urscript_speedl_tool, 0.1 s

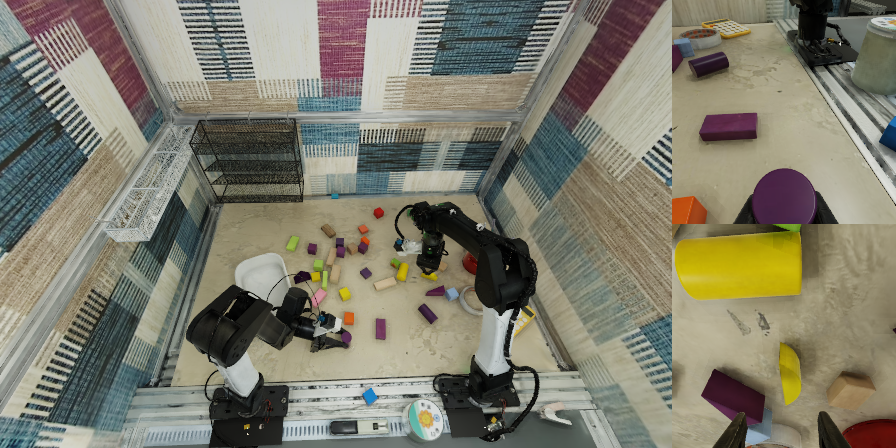R 302 820 483, 15 99 -8, 43 1 90, 44. L 19 843 260, 95 28 -17, -18 -1 -98, 29. Camera 889, -1 78 63, 100 1 0

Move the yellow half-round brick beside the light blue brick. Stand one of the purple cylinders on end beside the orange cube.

speedl(in_tool([-0.036, -0.120, -0.032, 0.12, -0.13, 0.47]), a=5) # right
rq_move(134) # right
speedl(in_tool([0.000, 0.000, 0.000, 0.00, 0.00, 0.00]), a=5) # left
rq_move(255) # left
